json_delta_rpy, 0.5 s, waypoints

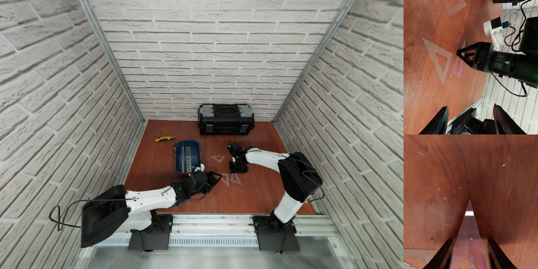R 279 -156 13, 4 0 -100, 1 -100 0, 39. L 189 -22 124, 44 -75 -49, 25 -42 87, 56. Camera -48 65 799, 63 0 -78, 0 -100 1

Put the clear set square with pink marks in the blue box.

{"right": {"position": {"x": -15.3, "y": -8.4, "z": -16.0}, "rotation": {"roll": -2.5, "pitch": 3.8, "yaw": -0.1}, "grip": 0.31}, "left": {"position": {"x": 0.0, "y": 0.0, "z": 0.6}, "rotation": {"roll": -0.1, "pitch": -0.1, "yaw": -0.1}}}
